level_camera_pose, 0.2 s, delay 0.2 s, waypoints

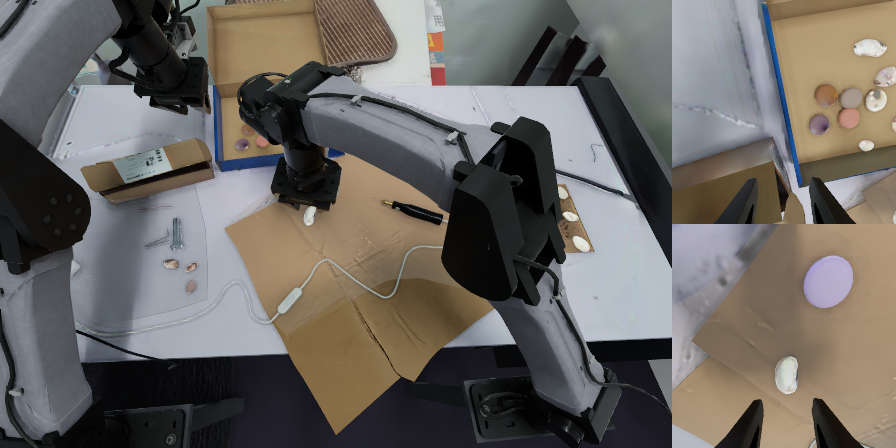R -32 515 281, -1 100 0, 99 1 -17, 37. L -238 441 436, 4 97 24, 100 -4 -3, 39. Camera 564, 3 90 43, 100 -3 0
R492629320499600500599501483037 L440610359504597524600496497039

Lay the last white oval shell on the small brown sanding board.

R492630320499600500599501483037 L437602355506597523600495496038
